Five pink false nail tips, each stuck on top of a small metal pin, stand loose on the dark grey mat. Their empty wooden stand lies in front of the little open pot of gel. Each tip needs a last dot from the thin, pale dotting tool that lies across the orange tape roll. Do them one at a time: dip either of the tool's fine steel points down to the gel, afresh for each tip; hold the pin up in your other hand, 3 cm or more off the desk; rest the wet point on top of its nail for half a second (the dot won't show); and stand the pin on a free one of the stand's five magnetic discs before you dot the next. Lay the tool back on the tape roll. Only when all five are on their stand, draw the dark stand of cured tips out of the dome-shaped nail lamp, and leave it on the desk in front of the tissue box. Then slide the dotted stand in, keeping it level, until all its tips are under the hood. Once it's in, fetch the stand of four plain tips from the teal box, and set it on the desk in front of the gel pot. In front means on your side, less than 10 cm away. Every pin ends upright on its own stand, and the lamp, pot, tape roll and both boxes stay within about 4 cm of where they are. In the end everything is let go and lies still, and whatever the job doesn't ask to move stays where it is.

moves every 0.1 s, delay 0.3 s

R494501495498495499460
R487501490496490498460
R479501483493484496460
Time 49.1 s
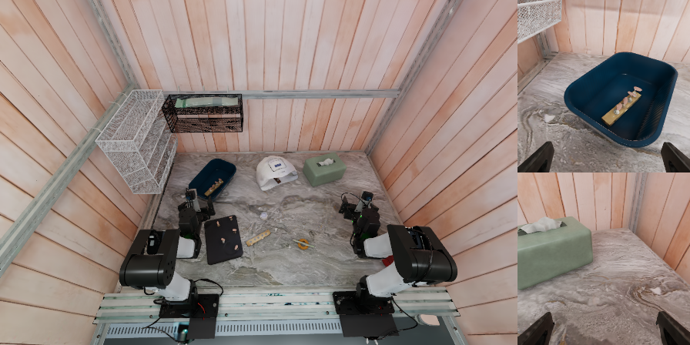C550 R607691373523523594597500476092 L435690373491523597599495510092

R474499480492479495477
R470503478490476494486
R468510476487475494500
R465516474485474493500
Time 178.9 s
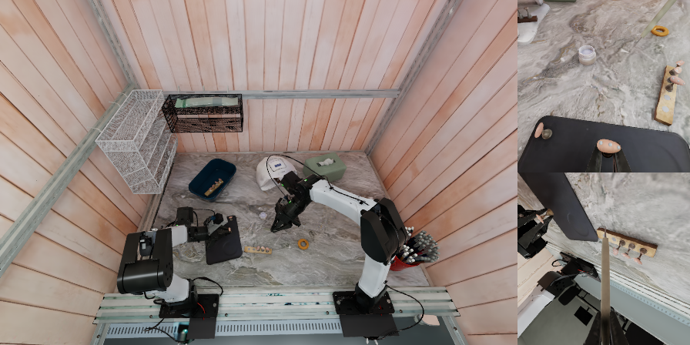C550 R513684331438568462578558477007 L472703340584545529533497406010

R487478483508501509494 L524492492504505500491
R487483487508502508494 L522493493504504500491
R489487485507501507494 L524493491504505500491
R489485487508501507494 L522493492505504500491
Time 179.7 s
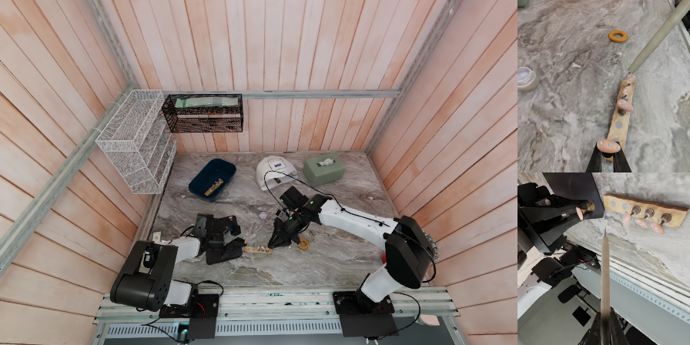C550 R510683316434565464574564480007 L488704328588546513517496402010

R491491499506501505494 L509492502505501499491
R491490499506501505494 L509492501505501499491
R491489500507501505494 L509492501505501499491
R491489501507501505494 L509492501505501499491
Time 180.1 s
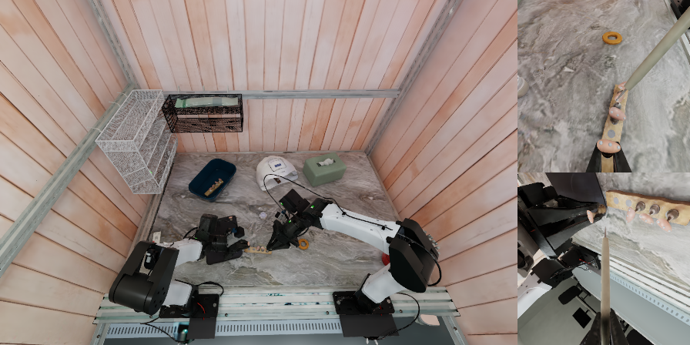C550 R508684314433565465573565480007 L491704326588546512515496401010

R491487501507500505494 L508492502505501499491
R492486502506500505494 L505491504505500498491
R493485503506501505494 L503491505505500498491
R494485504506501505494 L502492505505499499491
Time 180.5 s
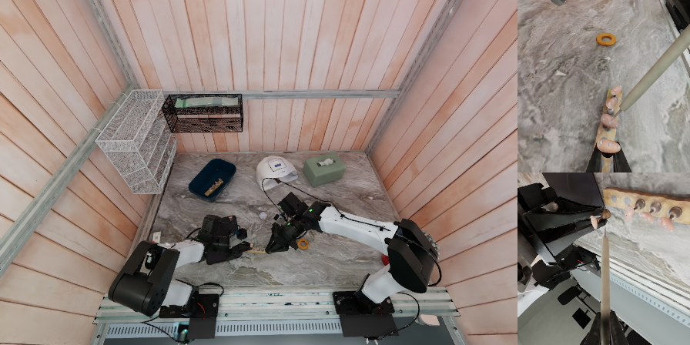C550 R507685313433566465574565480007 L494704325588547510513496401010

R494486503506501505494 L502492505505500499491
R495486503506500505494 L502492505505500499491
R495486503506500505494 L502492505505500498491
R495486503505500505494 L502492505505500499491
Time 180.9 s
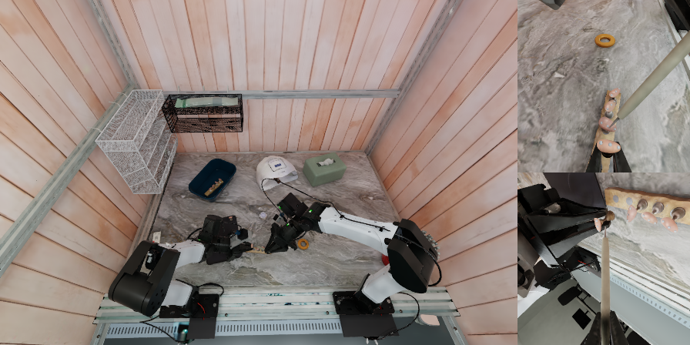C550 R507685313432565466573565480007 L494704325588547510513497401010

R496489502504500503494 L501494504503500499491
R497494502 L501497502
R498498501 L501499502
R499498502
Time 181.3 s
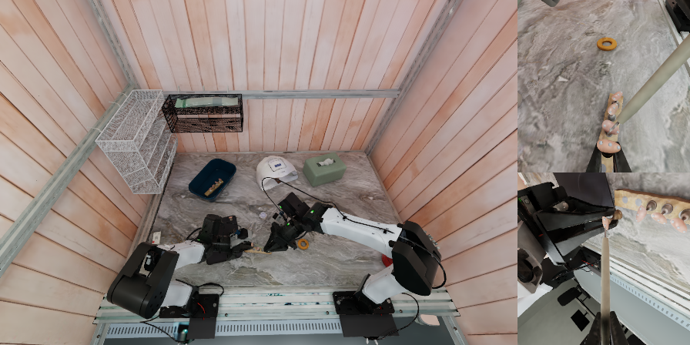C550 R506683313430564468571568482007 L495703325588545511513500401010

R499498502
R499497501
R499498501
hold
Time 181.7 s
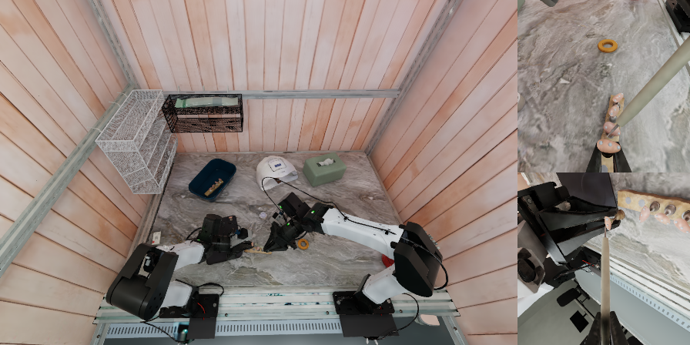C550 R506682314430565469571568483007 L495702326588545512513501401010

hold
hold
hold
hold
hold
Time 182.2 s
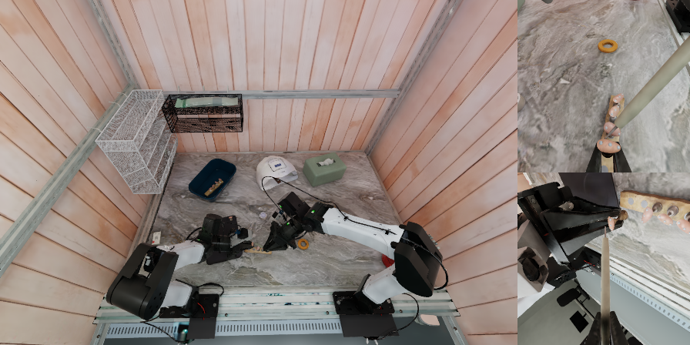C550 R506682314430564469571569483007 L495702326588545512513500401010

hold
R499502499
R499505499
R499507499
R499510499
R499513498
R500516498
R501516497
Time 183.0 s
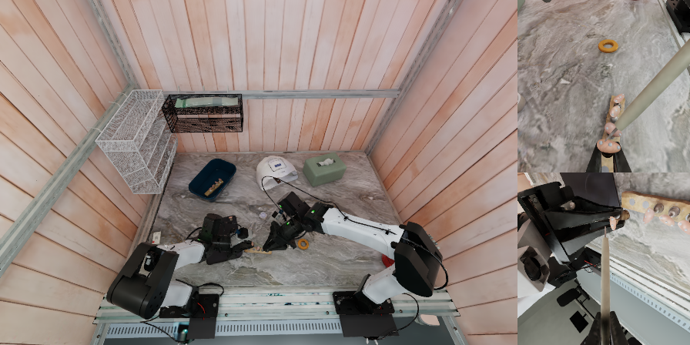C550 R505681314429564470570570484007 L495702326588545512513500401010

R502515497
R502514497498500498494
R502515496497500497494
R503515496497500497494
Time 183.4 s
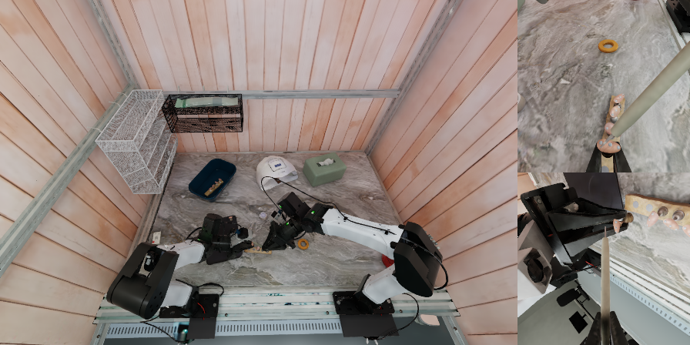C550 R505682314428563470569571485007 L495702326588545512513500401010

R503514496497500497494
R503512497498500498494
R501507498
R500502499
